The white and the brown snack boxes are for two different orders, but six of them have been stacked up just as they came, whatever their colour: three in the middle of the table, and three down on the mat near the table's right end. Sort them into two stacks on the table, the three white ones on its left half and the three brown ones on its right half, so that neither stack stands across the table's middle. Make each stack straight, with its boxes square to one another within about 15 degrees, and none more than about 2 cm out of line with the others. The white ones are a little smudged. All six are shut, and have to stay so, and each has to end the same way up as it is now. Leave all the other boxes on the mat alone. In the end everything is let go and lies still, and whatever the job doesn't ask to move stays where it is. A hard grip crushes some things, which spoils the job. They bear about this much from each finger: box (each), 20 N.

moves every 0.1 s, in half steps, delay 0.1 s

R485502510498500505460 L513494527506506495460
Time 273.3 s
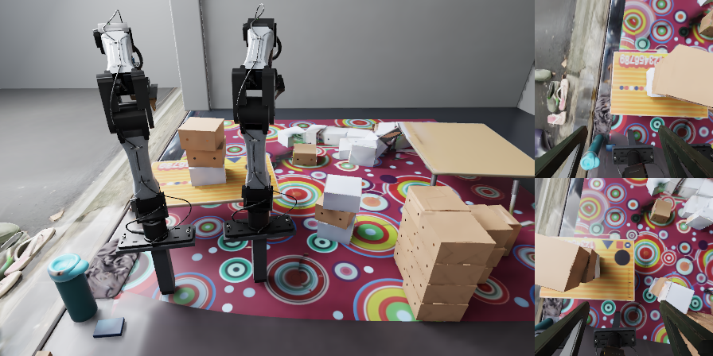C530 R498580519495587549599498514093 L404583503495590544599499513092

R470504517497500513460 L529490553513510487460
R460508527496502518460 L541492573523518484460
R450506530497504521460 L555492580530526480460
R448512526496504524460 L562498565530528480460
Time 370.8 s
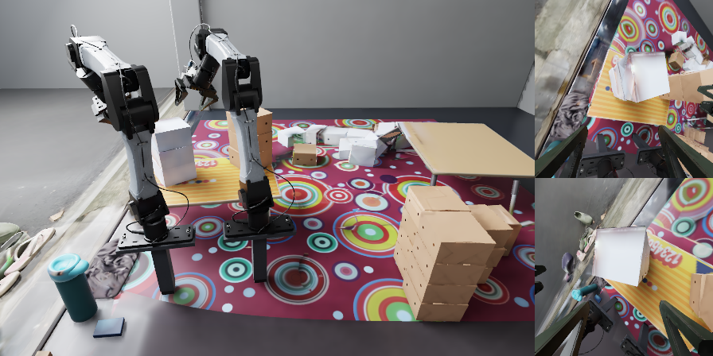C530 R436589528448585508570537560092 L396588502518583553585460533091

hold
hold
hold
hold
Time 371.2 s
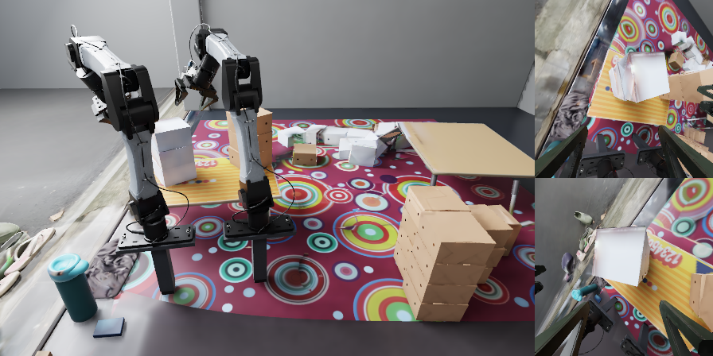C530 R436589528448585508570537560092 L396588502518583553585460533091

hold
hold
hold
hold
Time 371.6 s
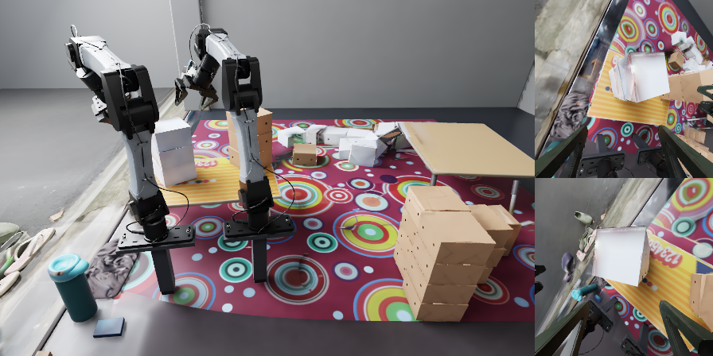C530 R436589528448585508570537560092 L396588502518582553585460533091

hold
hold
hold
hold
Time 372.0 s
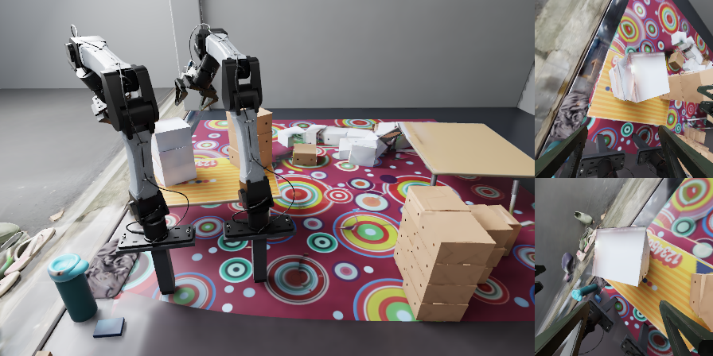C530 R436589528448585508570537560092 L396588502518582553585460533092

done
